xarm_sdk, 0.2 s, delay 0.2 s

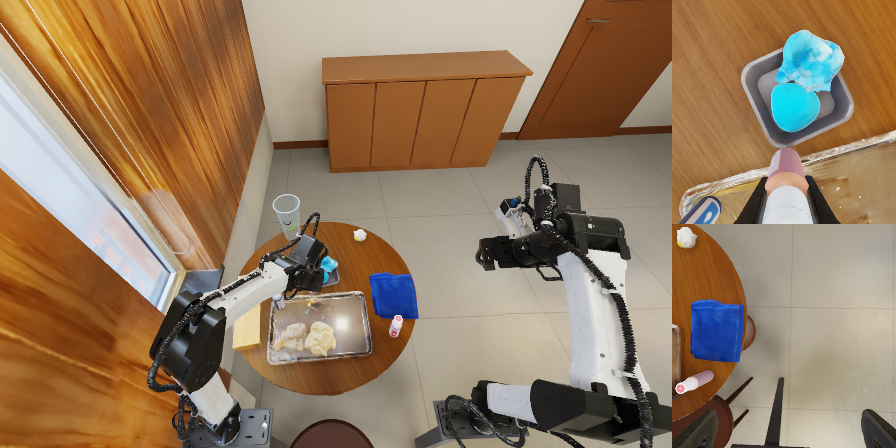R 272 -351 311, 46 2 -89, 3 -100 -1, 94. L 358 108 99, 44 -11 -89, -24 -97 1, 23. Camera -100 26 871, 66 0 -75, -3 -100 -3
right.set_servo_cartesian([272.1, -351.3, 310.7, -179.2, -27.2, 1.2])
right.set_gripper_position(849)
left.set_servo_cartesian([358.3, 108.5, 98.9, 179.7, -26.8, -13.7])
left.set_gripper_position(204)

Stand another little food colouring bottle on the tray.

right.set_servo_cartesian([272.0, -351.3, 310.8, -179.3, -27.2, 1.1])
right.set_gripper_position(850)
left.set_servo_cartesian([311.2, 147.2, 107.2, 179.8, -27.9, -3.0])
left.set_gripper_position(156)
